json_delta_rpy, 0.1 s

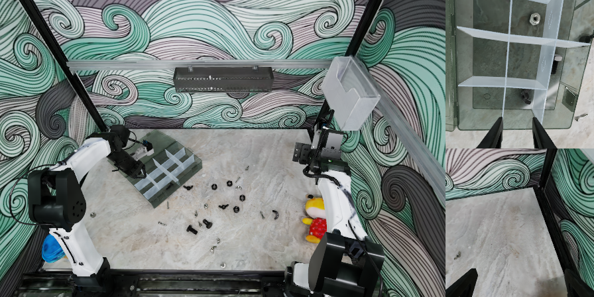R 400 -400 245, 76 -15 -64, -20 -98 0, 92. L 390 264 110, 11 -24 -96, -58 -81 13, 31. Camera -109 -85 866, 64 1 -76, 1 -100 -1

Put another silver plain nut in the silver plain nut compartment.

{"left": {"position": {"x": -8.5, "y": 10.8, "z": -2.2}, "rotation": {"roll": 0.5, "pitch": 0.1, "yaw": 1.3}, "grip": 0.35}}
